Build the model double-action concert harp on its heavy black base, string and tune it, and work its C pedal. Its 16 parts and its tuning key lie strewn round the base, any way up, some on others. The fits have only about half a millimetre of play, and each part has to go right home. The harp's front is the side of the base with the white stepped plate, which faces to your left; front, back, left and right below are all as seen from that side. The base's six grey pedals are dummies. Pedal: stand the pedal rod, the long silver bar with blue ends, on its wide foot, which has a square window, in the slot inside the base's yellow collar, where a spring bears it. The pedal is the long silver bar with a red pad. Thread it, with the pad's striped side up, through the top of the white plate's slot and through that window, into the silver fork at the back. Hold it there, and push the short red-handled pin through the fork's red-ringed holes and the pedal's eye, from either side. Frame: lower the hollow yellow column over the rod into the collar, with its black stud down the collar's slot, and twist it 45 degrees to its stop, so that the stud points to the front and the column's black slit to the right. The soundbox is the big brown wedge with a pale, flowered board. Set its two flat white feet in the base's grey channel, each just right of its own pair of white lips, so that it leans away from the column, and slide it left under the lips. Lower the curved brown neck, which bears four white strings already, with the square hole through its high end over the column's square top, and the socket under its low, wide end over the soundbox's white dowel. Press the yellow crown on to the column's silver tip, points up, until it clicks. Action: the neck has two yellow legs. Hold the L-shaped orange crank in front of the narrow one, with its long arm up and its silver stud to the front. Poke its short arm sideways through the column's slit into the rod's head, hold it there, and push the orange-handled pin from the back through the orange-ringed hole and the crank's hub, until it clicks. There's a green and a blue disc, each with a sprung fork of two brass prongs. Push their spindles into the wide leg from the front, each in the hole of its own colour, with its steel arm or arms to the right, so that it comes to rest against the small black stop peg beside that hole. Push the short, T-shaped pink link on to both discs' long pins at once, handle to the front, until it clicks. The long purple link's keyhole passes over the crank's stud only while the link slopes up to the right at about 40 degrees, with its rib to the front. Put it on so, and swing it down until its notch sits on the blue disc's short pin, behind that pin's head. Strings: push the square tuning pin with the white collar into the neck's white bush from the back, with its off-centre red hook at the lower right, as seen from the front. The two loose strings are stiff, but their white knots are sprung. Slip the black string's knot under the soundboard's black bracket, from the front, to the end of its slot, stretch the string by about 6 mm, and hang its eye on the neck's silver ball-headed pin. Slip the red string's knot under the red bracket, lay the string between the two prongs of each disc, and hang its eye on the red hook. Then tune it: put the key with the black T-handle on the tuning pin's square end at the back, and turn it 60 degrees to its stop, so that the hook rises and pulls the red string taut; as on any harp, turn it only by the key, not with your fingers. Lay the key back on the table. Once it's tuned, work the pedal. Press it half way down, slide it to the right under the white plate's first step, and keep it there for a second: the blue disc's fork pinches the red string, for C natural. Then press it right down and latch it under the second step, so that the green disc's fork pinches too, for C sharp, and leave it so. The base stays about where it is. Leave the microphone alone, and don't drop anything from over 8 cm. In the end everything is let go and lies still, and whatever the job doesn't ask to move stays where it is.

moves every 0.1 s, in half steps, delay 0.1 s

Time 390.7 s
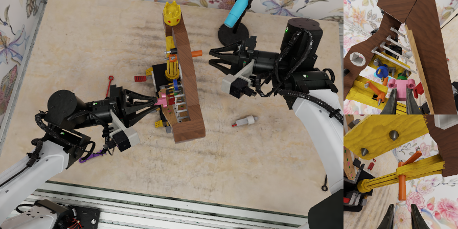C576 R525628318406521526493411546023 L493630289598501519509586450013

L507500509
L503500506
L503500504
hold
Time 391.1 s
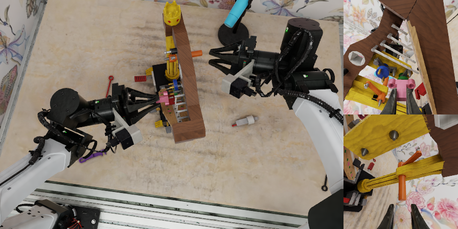C576 R525628318406521526493411546023 L494630290598501520509586450013

hold
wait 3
L506502499
L510502503
L512502502
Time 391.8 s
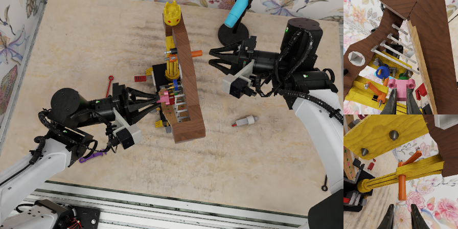C576 R525628318406521526493411546023 L495630290598501519509586450013

L513498504
L506498503
L504496503
L500498502
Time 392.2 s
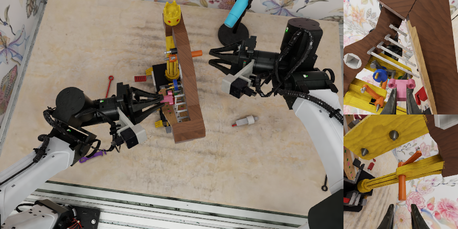C576 R525628318406521526493411546023 L496630291598501519509586450013

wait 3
L502500500
L504500501
L506500501
L506500503
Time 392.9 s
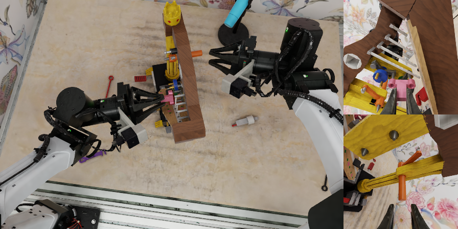C576 R525628318406521526493411546023 L497630291598501519509586450013

L508498503
L508498503
L506500503
hold
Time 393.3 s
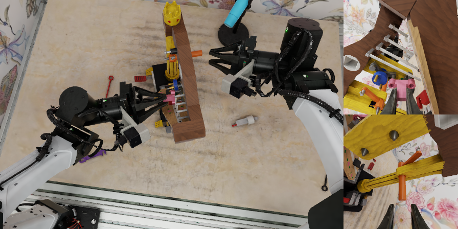C576 R525628318406521526493411546023 L498630291598501519509586450013

hold
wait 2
L506500501
L512500502
L516500502
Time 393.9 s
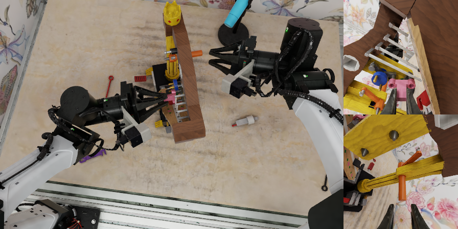C576 R525628318406521526493411546023 L499630291598501520509586450013

L518500502
L518500502
L514502500
L508502499
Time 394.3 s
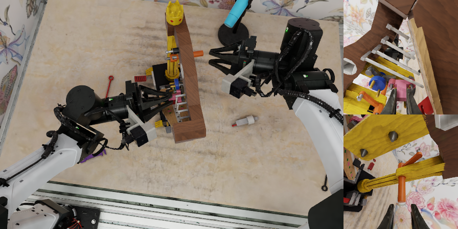C576 R525628318406521526493411546023 L502630292598500520510586451013

hold
hold
hold
L502500498498502500514
L502500498498502500506
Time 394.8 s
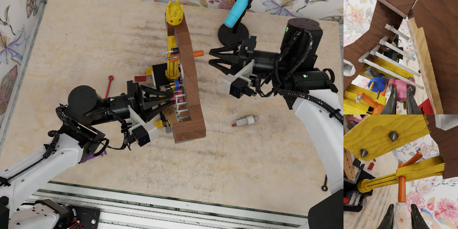C576 R525628318406521526493411546023 L502630292598500520510586451014

hold
hold
L500504498
L500504498
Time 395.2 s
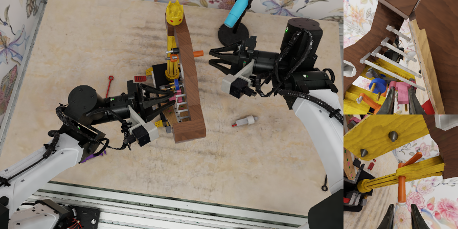C576 R525628318406521526493411546023 L502630292598500520510587451019

L500504500
L488504502
L478504501
L466504499
L461504495
L459504491
L464498489
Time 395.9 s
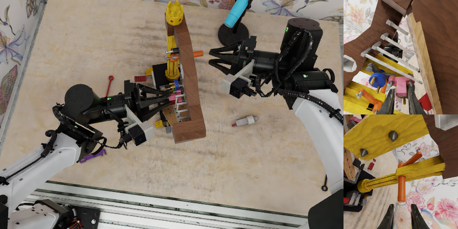C576 R525628318406521526493411546023 L500631292598501519509586450019

L468494488
L468496490
L470498488
L468500488
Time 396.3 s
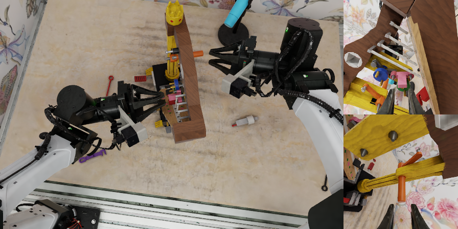C576 R525628318406521526493411546023 L497630291598501519509586450019

L472500490
L479500493
L483500492
L485500494
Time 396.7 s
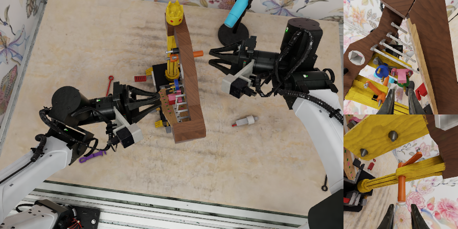C576 R525628318406521526493411546023 L494630291598501518509586450019

L485500494
L485500494
L489498495
L494498497
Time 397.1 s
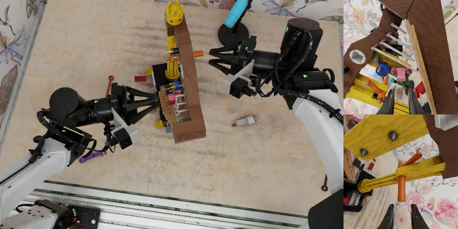C576 R525628318406521526493411546023 L493630290598500519509586450019

L498502500
hold
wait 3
L494510501494494503500
L486518500487492506500
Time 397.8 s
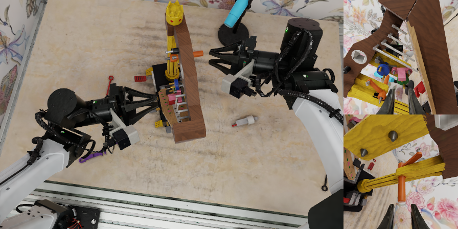C576 R525628318406521526493411546023 L493630290598501519509586450019

L480526501481488509500
L476528503477484509500
L471540506472480514500
L467552506466476517500
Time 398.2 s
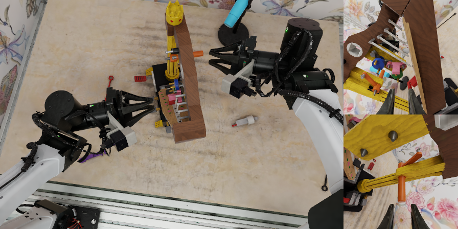C576 R525628318406521526493411546023 L490633289597506522508582443019

L460560503462474519500
L456566500458470522500
L453568498457470524500
L451568494457470524500
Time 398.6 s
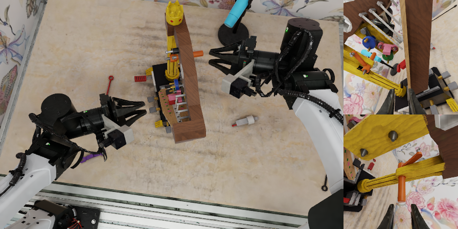C576 R525628318406521526493411546023 L484640288593518532510571431019

L449570493457470526519
L448570487455470528519
L447568483456470530510
L445562479458470532500
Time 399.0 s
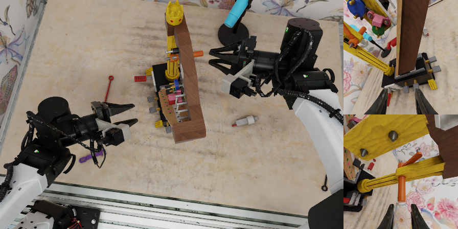C576 R525628318406521526493411546023 L476648287585536539513558419038

L443554479460470534500
L441546480462472533500
L439538478464472535500
L438538474465474537500
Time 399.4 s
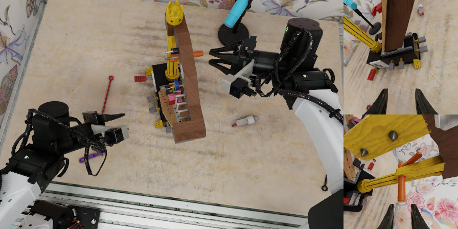C576 R525628318406521526493411546023 L468656283572556541518543411038

L437536468465476539500
L435534468465478539500
L433532467465478541500
L432530463465480541500
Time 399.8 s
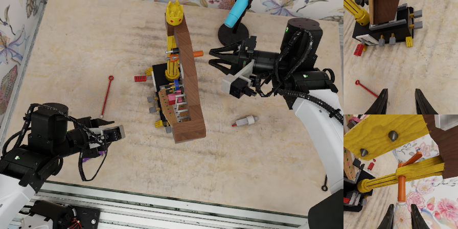C576 R525628318406521526493411546023 L460662278556574537522530407038

L432530461465482543500
L430530459463484543500
L425530455461484543500
L423528452461484543500
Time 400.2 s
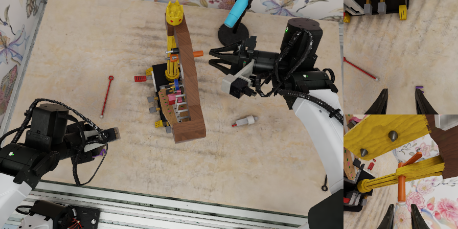C576 R525628318406521526493411546023 L451666273537589528526519405038

L420526448463486543500
L427524449465488539500
L442516459474492532500
L451512466477494527500
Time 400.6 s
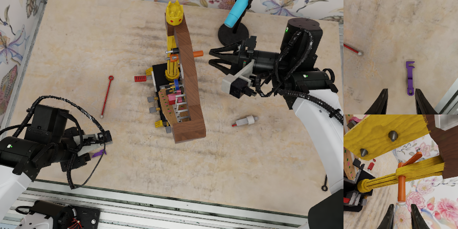C576 R525628318406521526493411546023 L439671265516598512532506405038

L458508471481496523500
L462508475483496520500
L467506478484498516500
L473506479488498514500
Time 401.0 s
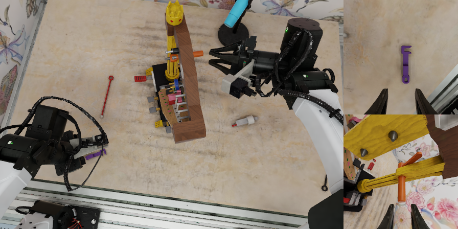C576 R525628318406521526493411546023 L435673262508599506534503406038

L477508481487498512500
L481510480487500512500
L481512480487500510500
L479514477487500510500
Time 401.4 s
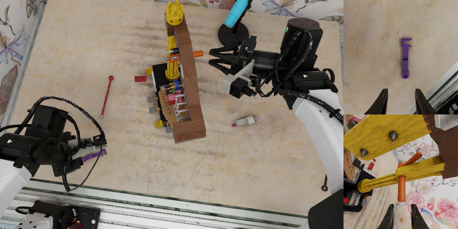C576 R525628318406521526493411546023 L432673261504600504536502407038

L481514478487500510500
L485510480489502508500
L490506485491502505500
L492504485491502505500
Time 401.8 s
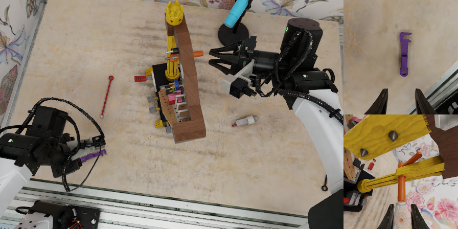C576 R525628318406521526493411546023 L431675260502600502537501407038

L494504487491504505500
L494504487491504505500
L496502488492504503500
L497500492
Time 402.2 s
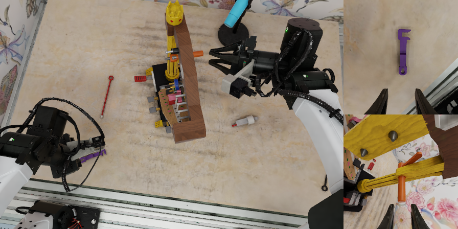C576 R525628318406521526493411546023 L430675259501600499537499407038

hold
hold
hold
hold
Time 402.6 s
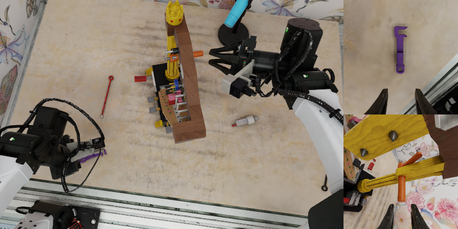C576 R525628318406521526493411546023 L430675258500600497536497407038

hold
L501514504
L501530506504498499500
L501538506
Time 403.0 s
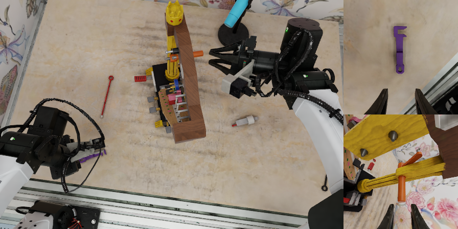C576 R525628318406521526493411546023 L430677258500600497536497407038

L503540508
L504534514506500499500
L504532514506500499500
L502522512506498499500
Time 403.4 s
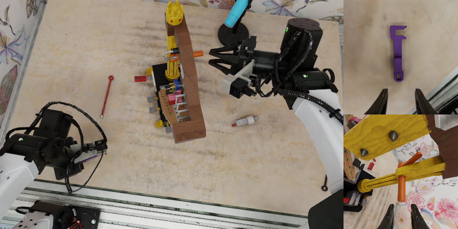C576 R525628318406521526493411546023 L430682258500600496536496407038

L501520510506498499500
L501520510506498499500
L501522506
L501522504
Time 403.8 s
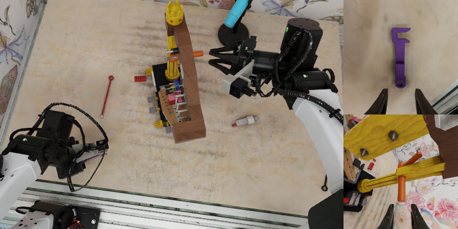C576 R525628318406521526493411546023 L430685258500600497536497407038

L501520506
L501518506
L501514506
L501508506
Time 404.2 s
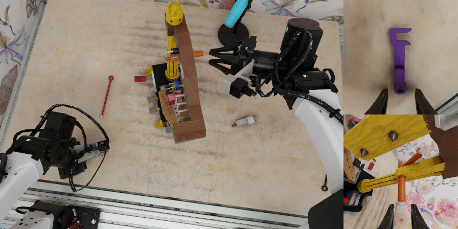C576 R525628318406521526493411546023 L430687258500600498536498407038

L501506504
L500506502
L500506502
L500504502
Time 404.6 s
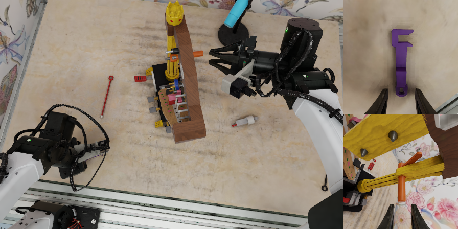C576 R525628318406521526493411546023 L430687259500600498536498407038

hold
hold
hold
hold
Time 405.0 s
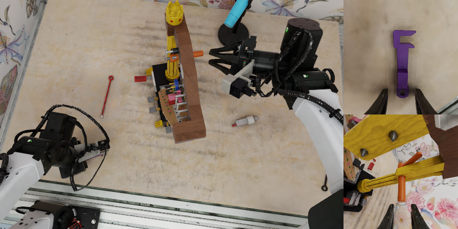C576 R525628318406521526493411546023 L430688259500600499536499407038

hold
L500500498500500500462
L500500498500500500462
L500500500500500500485
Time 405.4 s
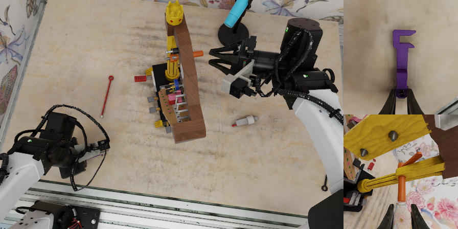C576 R525628318406521526493411546023 L430688259500600499537499407015

L500500500500500500486
L500500500500500500486
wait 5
L500478498
L498458498
L510438511505502495490
L520426528511504490490
L538432541518502482490
